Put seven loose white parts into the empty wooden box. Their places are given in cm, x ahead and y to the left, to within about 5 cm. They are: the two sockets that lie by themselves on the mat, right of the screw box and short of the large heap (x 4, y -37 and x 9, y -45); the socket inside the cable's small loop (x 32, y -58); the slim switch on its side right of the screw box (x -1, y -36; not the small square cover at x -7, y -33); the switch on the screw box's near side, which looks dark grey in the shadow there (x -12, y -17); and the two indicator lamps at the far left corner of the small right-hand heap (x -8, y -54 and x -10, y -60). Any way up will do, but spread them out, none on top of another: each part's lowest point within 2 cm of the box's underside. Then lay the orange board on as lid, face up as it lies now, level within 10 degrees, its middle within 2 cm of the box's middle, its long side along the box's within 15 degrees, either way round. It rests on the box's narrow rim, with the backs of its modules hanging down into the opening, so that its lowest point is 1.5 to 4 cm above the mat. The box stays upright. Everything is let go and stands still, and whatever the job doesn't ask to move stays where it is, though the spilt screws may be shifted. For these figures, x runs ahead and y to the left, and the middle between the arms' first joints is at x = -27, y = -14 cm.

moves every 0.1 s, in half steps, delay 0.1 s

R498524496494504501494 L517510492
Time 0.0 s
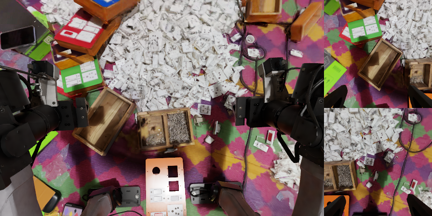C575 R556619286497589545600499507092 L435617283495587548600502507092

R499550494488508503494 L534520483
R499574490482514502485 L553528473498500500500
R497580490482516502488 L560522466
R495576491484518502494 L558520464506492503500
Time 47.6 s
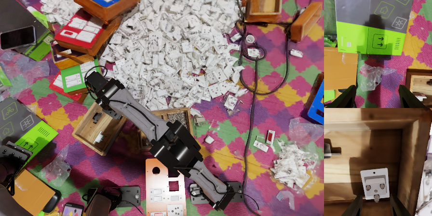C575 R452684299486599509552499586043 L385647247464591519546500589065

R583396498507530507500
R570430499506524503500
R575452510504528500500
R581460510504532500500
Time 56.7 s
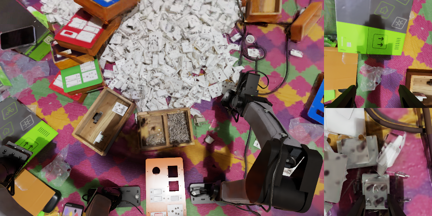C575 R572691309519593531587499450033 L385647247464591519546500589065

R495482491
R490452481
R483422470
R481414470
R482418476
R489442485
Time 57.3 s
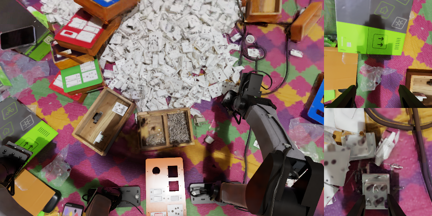C575 R571685306519593531587499451033 L385647247464591519546500589065

R491458493
R492460501
R493458505
R493456509506500499490
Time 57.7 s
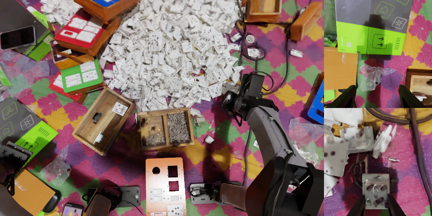C575 R571684303518594528587498451033 L385647247464591519546500589065

R493460511506500499490
R495474508
R498492500
R501502494
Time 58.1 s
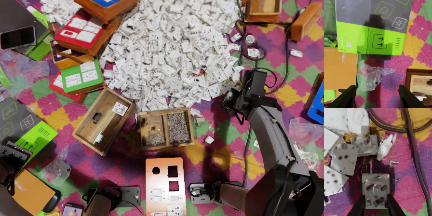C575 R570678305518593531587499451033 L385647247464591519546500589065

R500504496
hold
hold
hold
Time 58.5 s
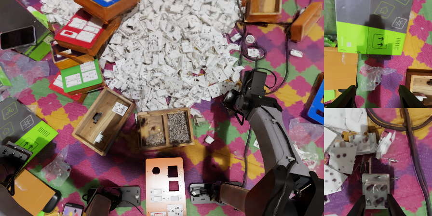C575 R570678304519594530587499450033 L385647247464591519546500589065

R478492496498494500490
R457482492498486500490
R435470487496478500490
R425460482496476502490
R424458480494474501490
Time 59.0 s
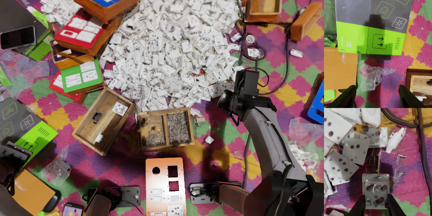C575 R563676303516594530591498458033 L385647247464591519546500589065

R447468483494482501490
R446470480492482501490
R440470478492480501490
R426466476492476501490
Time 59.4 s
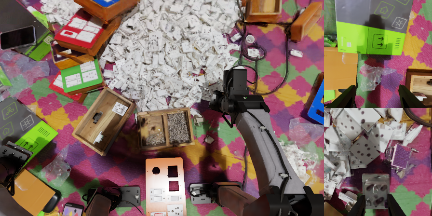C575 R552671301513595530595497469033 L385647247464591519546500589065

R444470480494482501490
R446474480494482501490
R440478478492480501490
R422476476492476501490
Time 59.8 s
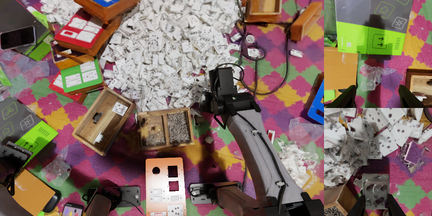C575 R541666300509595530598497481033 L385647247464591519546500589065

R440482480494482501490
R442488480494482501490
R438494478494482501490
R420494476494476501490
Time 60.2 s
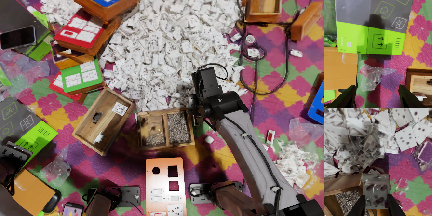C575 R530663297505596529600497494033 L385647247464591519546500589065

R437496484496482502490
R439502486494482501490
R435508485492482501490
R419510482492476501490
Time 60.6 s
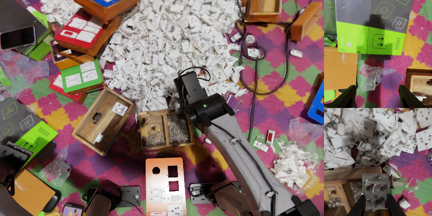C575 R519661294501595530600497506033 L385647247464591519546500589065

R435516485490480499490
R437520486490482499490
R431520485490480501490
R414518479490476501490
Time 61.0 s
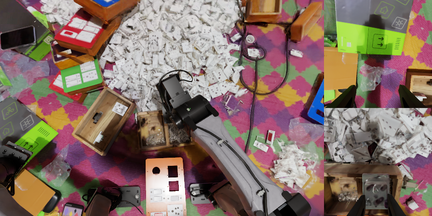C575 R508660292497595530598498518033 L385647247464591519546500589065

R431518483490480501490
R433520485490480501490
R429520483490480501490
R414520479492474501490
